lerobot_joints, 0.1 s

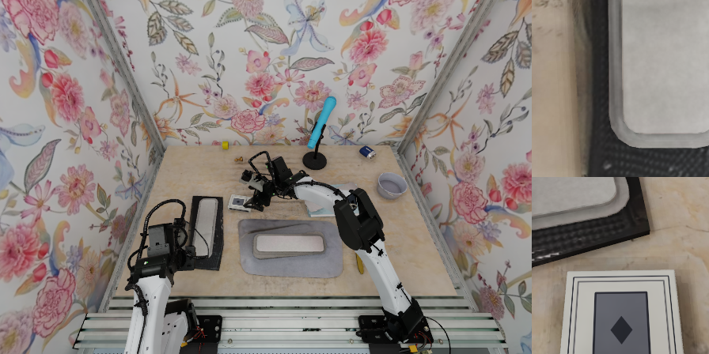R joints 37 140 112 -18 -33 -29, 436 140 66, 14 78 -61, 98 -18 -1, 84. L joints 12 41 30 -49 5 9, 191 328 93, 49 2 -87, 2 -100 -1, 39. Camera -124 67 863, 64 1 -77, 0 -100 -1
{"right_j1.pos": 37.2, "right_j2.pos": 140.5, "right_j3.pos": 111.6, "right_j4.pos": -18.0, "right_j5.pos": -32.7, "right_j6.pos": -28.8, "right_grip.pos": 92, "left_j1.pos": 12.0, "left_j2.pos": 41.4, "left_j3.pos": 29.7, "left_j4.pos": -49.2, "left_j5.pos": 5.1, "left_j6.pos": 9.1, "left_grip.pos": 42}

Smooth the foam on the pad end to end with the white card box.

{"right_j1.pos": 38.2, "right_j2.pos": 143.6, "right_j3.pos": 116.4, "right_j4.pos": -19.7, "right_j5.pos": -32.0, "right_j6.pos": -28.5, "right_grip.pos": 93, "left_j1.pos": 12.0, "left_j2.pos": 41.4, "left_j3.pos": 29.7, "left_j4.pos": -49.2, "left_j5.pos": 5.1, "left_j6.pos": 9.1, "left_grip.pos": 42}
